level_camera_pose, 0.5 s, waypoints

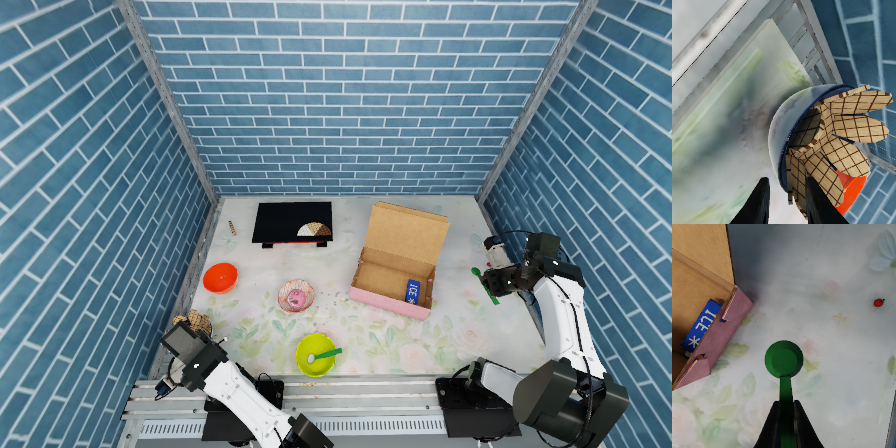R 428 709 389, -13 88 45, 96 1 27, 11. L -358 812 238, -43 81 39, -63 -58 52, 27. Camera 889, 1 77 64, 100 -1 0
R607677347487588545596501527011 L410703309457581539437442552027

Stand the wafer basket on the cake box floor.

R607677347487588545596501527000 L410702310456580540437440550000
